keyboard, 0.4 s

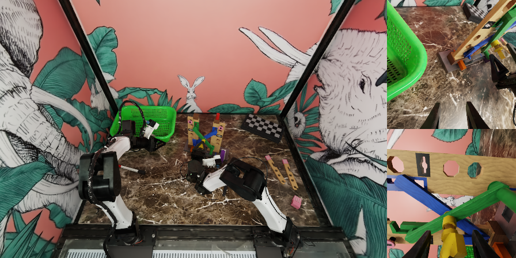R 52 748 509, 29 -1 96, 7 100 -1, 51. L -159 737 521, 76 53 37, 63 -45 -64, 32. Camera 879, 1 77 64, 100 -1 0

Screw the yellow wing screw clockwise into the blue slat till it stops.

R> a1 s1 k12 l42
